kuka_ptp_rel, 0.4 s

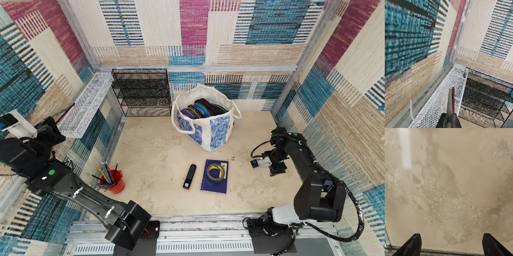R joints -8 84 67 -74 0 -105, 237 -338 123, 0 -1 -100, 99 13 -1, 67. L joints 63 65 77 -7 49 -22, 250 529 483, 97 24 7, 21 -93 30, 6. Camera -134 53 879, 65 -1 -76, -2 -100 0

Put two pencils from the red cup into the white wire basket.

R: GRIP(68.2)
L: PTP_REL {A1 0.79, A2 0.20, A3 -1.76, A4 -0.27, A5 -0.01, A6 0.48}
L: GRIP(0.0)
